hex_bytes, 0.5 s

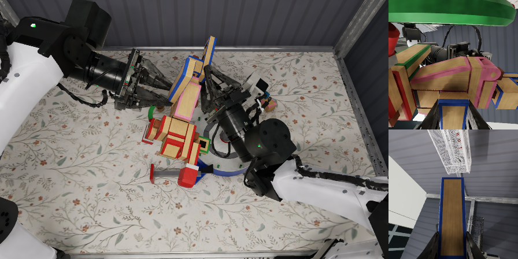R 32 401 355, -50 -33 80, -28 94 22, 31. L -42 394 296, 93 33 -15, 21 -16 96, 31. Camera 709, 1 87 49, 100 -2 0

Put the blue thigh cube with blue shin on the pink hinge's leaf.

6F37FB7B181B703842FFF8228937D37948348B4FFF
